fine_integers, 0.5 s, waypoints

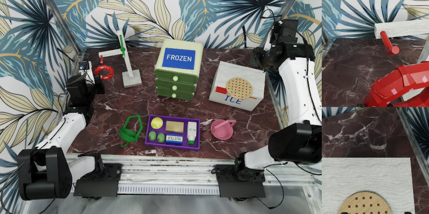R 388 -369 287, 60 -19 -77, -30 -95 -1, 50. L 378 323 203, 94 3 -33, 4 -100 1, 19. Camera -127 11 844, 48 3 -88, 1 -100 -2
38824,-36907,28738,28377,-4442,10141,4991,37809,32338,20261,-25531,-579,-18102,1895

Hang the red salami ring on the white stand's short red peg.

38823,-36906,28736,28377,-4442,10140,5009,38300,32393,22328,-24725,-326,-19182,768
